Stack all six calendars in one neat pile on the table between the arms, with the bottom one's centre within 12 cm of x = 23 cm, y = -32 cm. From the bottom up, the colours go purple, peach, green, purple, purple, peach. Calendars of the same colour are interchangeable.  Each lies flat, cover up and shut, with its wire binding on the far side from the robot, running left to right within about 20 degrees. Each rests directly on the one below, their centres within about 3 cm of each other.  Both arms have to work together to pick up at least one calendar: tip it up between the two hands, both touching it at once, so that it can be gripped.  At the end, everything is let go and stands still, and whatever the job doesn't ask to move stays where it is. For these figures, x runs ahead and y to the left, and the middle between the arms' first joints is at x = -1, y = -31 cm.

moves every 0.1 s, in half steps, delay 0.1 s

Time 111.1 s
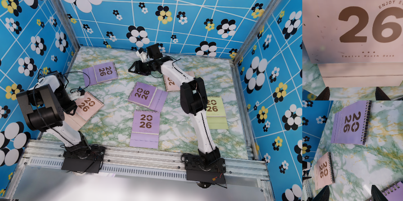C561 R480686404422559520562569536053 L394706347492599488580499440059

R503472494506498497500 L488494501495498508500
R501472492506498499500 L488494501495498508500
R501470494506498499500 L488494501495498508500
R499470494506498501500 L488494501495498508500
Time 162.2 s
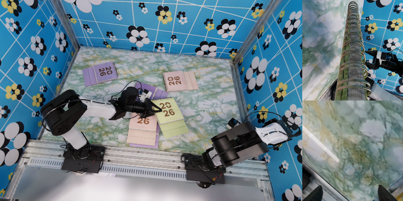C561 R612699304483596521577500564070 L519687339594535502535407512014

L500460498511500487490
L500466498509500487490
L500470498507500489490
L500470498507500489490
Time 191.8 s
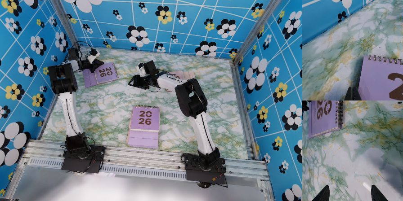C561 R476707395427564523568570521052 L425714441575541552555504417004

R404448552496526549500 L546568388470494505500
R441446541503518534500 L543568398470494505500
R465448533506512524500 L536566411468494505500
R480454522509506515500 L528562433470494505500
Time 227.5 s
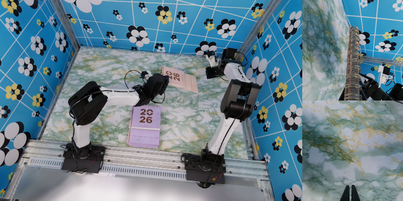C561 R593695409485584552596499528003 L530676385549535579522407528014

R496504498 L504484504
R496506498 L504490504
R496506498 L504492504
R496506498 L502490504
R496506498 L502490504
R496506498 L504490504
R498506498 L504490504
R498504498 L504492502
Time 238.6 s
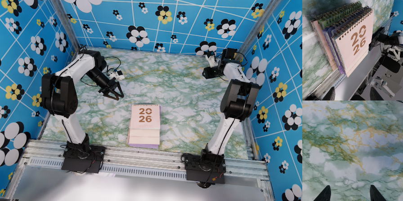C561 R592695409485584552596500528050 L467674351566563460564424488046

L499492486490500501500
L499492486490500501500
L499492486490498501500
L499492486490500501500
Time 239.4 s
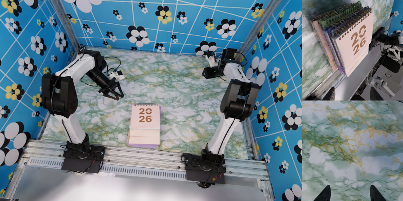C561 R592695409485584552596500528050 L467674351566563460564424488046

L499492486490500501500
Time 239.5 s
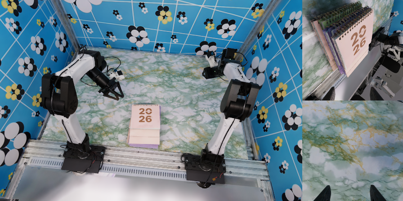C561 R592695409485584552596500528050 L467674351566563460564424488046

done
